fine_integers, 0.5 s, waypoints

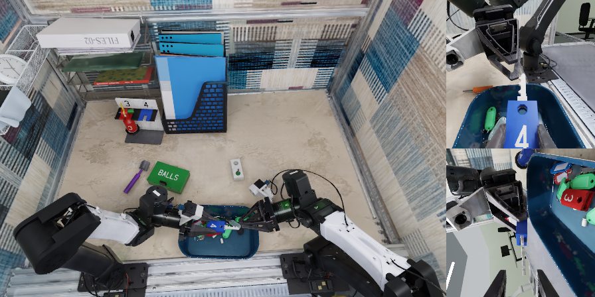R 98 -93 142, -14 95 -27, -8 -29 -95, 32. L 102 -2 118, -22 -97 -15, -98 22 0, 30. Camera -148 -19 889, 56 -3 -83, -6 -100 0
9777,-9283,14239,-18512,-237,1918,3172,10163,-172,11778,11373,-14232,9833,2977

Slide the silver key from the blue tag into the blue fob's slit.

9208,-6118,13468,-18860,-215,1762,2592,10163,-172,11779,11295,-14223,9861,0
